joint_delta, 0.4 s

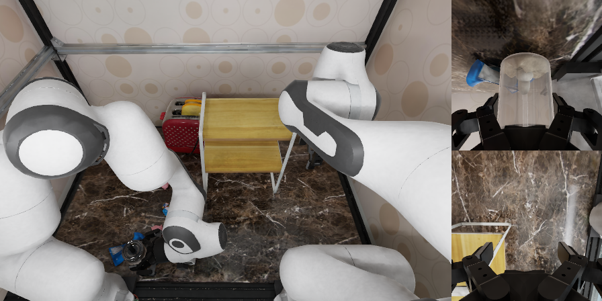R joints 1 -41 1 -152 0 110 44, 329 -299 323, -1 -2 -100, -100 -4 1, 85. L joints -17 20 -44 -158 35 107 -54, 114 224 57, -1 86 -51, -100 -1 1, 63. Camera -137 -69 892, 64 1 -77, 2 -100 0

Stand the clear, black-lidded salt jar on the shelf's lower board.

L513437464485451489546460
